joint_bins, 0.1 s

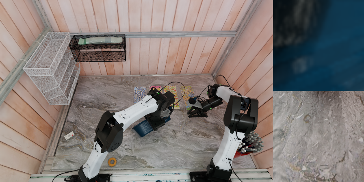R joints -13 121 87 -77 -42 -107, 338 -267 79, -11 72 -69, 99 0 -16, 19. L joints -53 124 116 -83 1 8, 251 -27 127, -2 1 -100, -87 -49 1, 57. Camera -108 68 874, 63 -1 -78, -2 -100 -1

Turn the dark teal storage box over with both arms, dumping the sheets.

128 130 131 128 128 127 50 128 127 127 129 128 116 147
